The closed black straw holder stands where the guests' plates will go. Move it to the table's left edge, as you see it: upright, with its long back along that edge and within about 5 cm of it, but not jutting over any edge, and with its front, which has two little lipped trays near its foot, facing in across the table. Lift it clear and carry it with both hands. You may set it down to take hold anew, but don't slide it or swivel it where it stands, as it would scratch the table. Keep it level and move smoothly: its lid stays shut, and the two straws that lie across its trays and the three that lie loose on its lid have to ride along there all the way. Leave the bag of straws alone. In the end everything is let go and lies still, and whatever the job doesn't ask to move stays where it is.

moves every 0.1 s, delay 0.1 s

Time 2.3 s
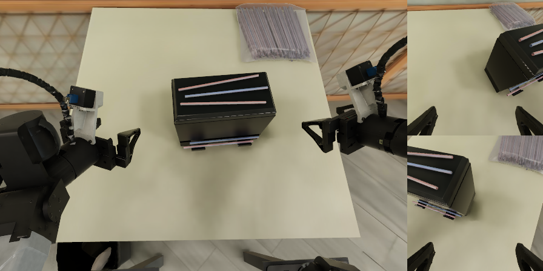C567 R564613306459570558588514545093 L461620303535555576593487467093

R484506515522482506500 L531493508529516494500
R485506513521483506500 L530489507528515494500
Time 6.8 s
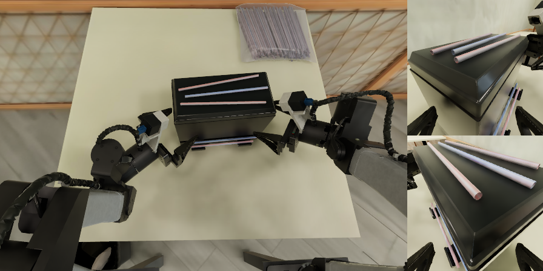C567 R540634316416533543546503589093 L493633312573506568568501426093

R499498505 L497504502498497501500
R499498506 L497504502498498501500
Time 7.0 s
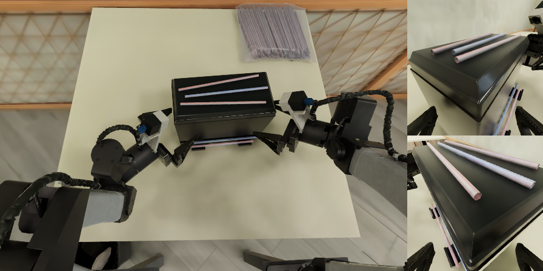C567 R540634316416534543546503589093 L493633312573506568568501427093

R499498505 L497503502
R500498505 L498502501
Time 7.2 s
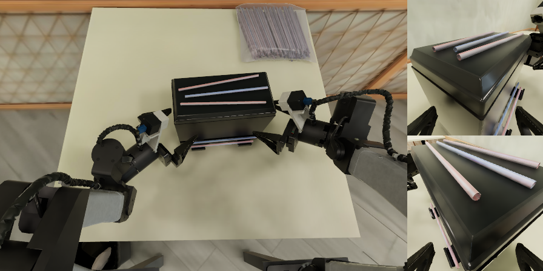C567 R540634317417534543547503588093 L493634312573507568569500427093

R500499503
hold
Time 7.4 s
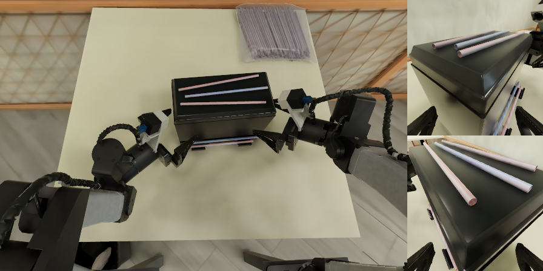C567 R540634318417534544547503588093 L492635312572508569569499428093

hold
hold
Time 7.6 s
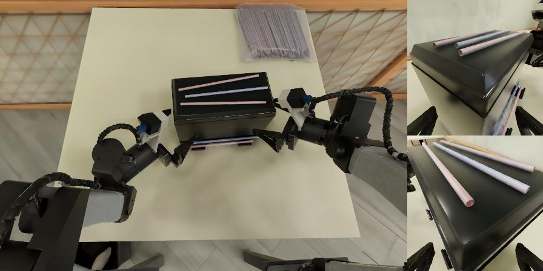C567 R540634318417535544548503588093 L492635312572508569569499428093

hold
L500498500
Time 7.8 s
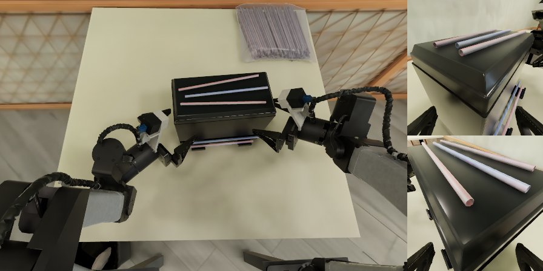C567 R540634318417535544548503588093 L492635312572508569569499428093

L501498500
L501498500
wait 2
R496499501 L504497502
R491498502500499501500 L509495504501501499500
R489497499499496503500 L512496500501504499500
R489497496499494504500 L514498494500507498500
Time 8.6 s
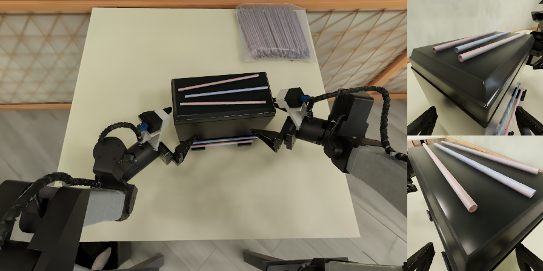C567 R539633318417534543547503588093 L493634313572507569569500428093

R485495489499491506500 L516500487500510498500
R480493482499488507500 L522499482500514498500
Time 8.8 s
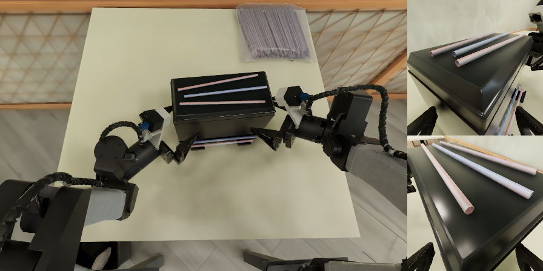C567 R538633319417534543547503588093 L494633313572507569569501428093

R476487478500486509500 L526494479503517498500
R472482475501483510500 L530488476505519498500
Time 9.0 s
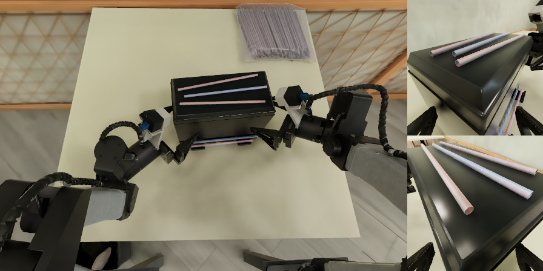C567 R538633319417534543547503588093 L494633313572507569569501428093

R472473477505482510500 L530479478508519498500
R473464479508482510500 L529470480512519498500
R473458479508482510500 L528464481511518498500
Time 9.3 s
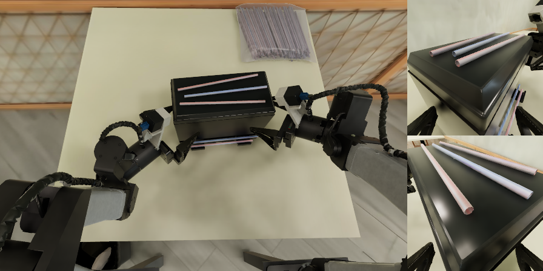C567 R538633319417534543547503588093 L494633313572507569569500428093

R474452479508482510500 L528458482511518498500
R474443478509483510500 L528449481512517498500
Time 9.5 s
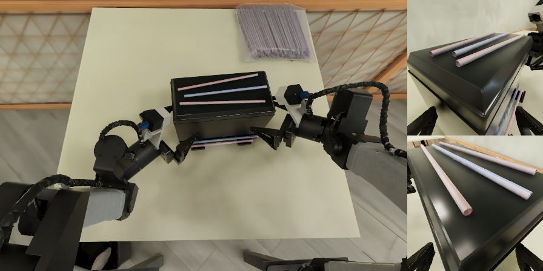C567 R538633319417535543547505588093 L494633313572508569569500428093

R474437478510483509500 L527444481512517498500
R475438478512483509500 L527444480514517498500
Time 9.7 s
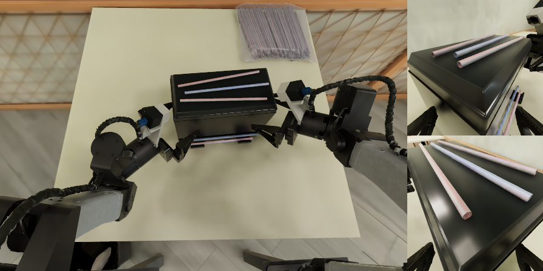C567 R538629319416535543547505588093 L494628313572507569569501428093

R475441480513483509500 L526446481515517498500
R475453479512483509500 L526459481513517499500
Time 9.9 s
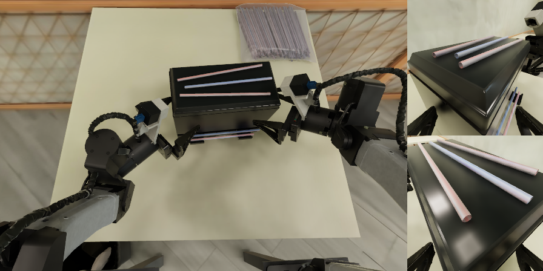C567 R538624320416534543547503588093 L494622313572504569569503428093

R475461478510483508500 L526469481511517499500
R475464478510483508500 L526475480510517499500
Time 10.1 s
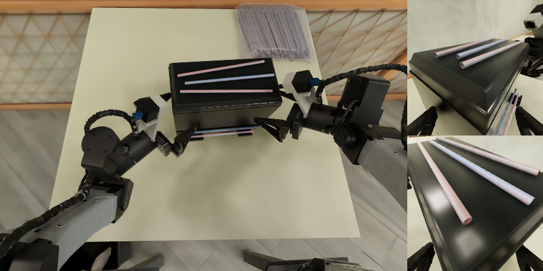C567 R538622320416534543547502588093 L494619314572503569569504428093

R475464478510483508500 L526476480510517499500
R475463479511483508500 L526475480511517499500
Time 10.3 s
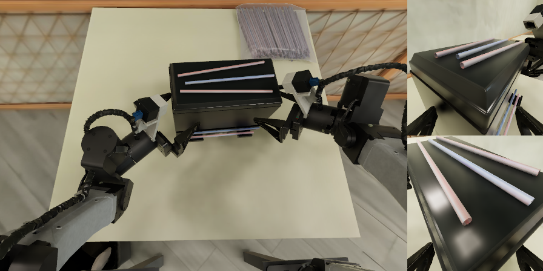C567 R538622320416534543547504588093 L494619314572503569569503428093

R475463479512483508500 L526474480511517499500
R475462479513483509500 L526474480511517499500
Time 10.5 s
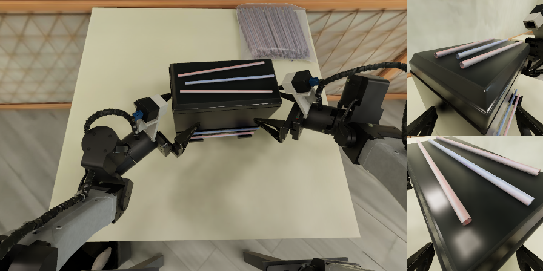C567 R538622319416535543547505588093 L494620314572504569569503428093

R475463480513483508500 L526474480511517499500
R470467475511478511500 L527478475510515499500
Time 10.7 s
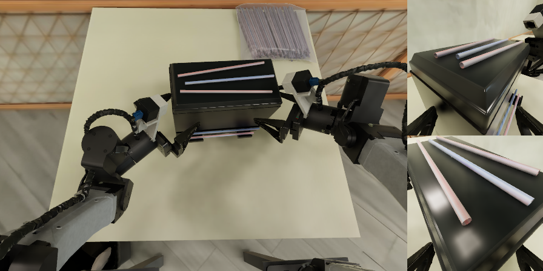C567 R538622319416535543547505588093 L494620314572504569569503428093

R464470470509473513500 L528482470509514498500
R462470472509470514500 L525483471508509498500
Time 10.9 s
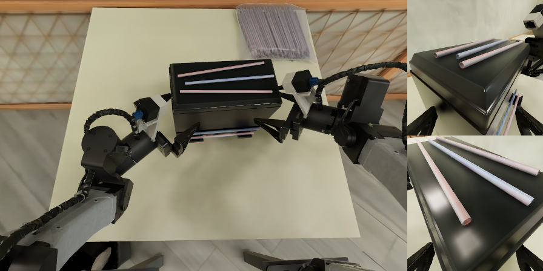C567 R538623319416535542547505588093 L494620313572504569569503428093

R460470474509468515500 L521484474507506498500
R458468476509467516500 L519482477507502497500
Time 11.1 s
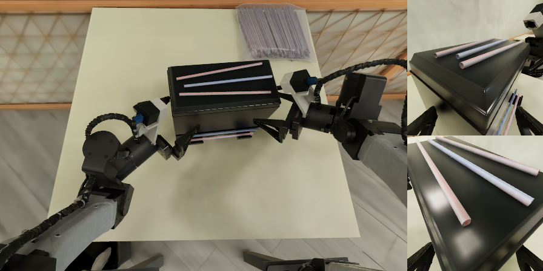C567 R537623320415536539544506590093 L493621312569505572572502431093

R457466477508467517500 L517480479507500497500
R455464479507467517500 L515480480507497496500
